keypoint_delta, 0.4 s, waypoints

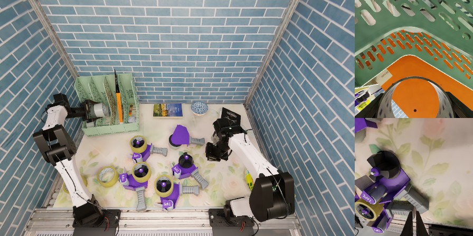R 168 749 360, -26 97 3, 95 26 -16, 5. L -454 720 649, 68 48 56, -18 -62 76, 79. Camera 880, 1 77 64, 100 -1 0

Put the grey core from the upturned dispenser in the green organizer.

R500500500504501499496499500 L500501499501505493498495505
